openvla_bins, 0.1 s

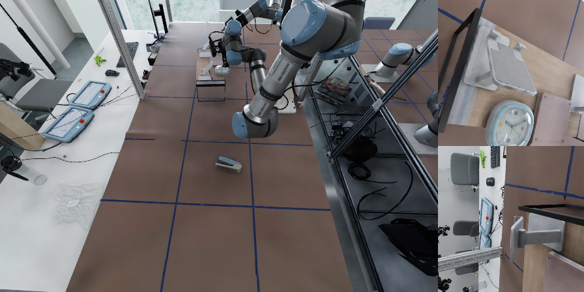R 42 -791 1385, -81 49 32, 54 43 72, 71. L 18 -550 1240, -17 7 98, -27 -96 2, 88. Camera 1007, 0 -57 -83

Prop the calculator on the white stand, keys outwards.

130 130 129 126 123 127 205 131 129 130 137 123 125 255
